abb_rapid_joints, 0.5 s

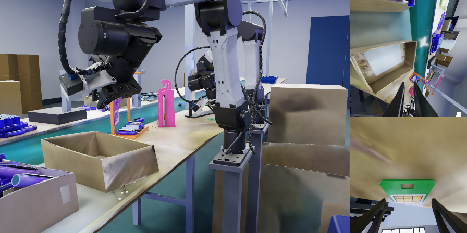R joints -14 94 49 -58 14 -43, 182 -308 19, -28 -17 -94, 51 -86 1, 86. L joints 71 106 92 -74 46 -8, 230 513 179, 68 -22 -70, 69 -12 71, 19. Camera -165 1025 258, 39 -90 -18, -92 -39 0
T_ROB_R: MoveAbsJ [-14.2,94.2,48.7,-58.1,14.0,-42.9], vmax, fine, tool0;
T_ROB_R: g_MoveTo 86.2;
T_ROB_L: MoveAbsJ [70.5,106.0,91.6,-73.6,45.5,-7.9], vmax, fine, tool0;
T_ROB_L: g_MoveTo 18.8;

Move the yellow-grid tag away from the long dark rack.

T_ROB_R: MoveAbsJ [-14.4,95.5,47.6,-56.9,13.9,-43.2], vmax, fine, tool0;
T_ROB_R: g_MoveTo 81.5;
T_ROB_L: g_MoveTo 19.9;
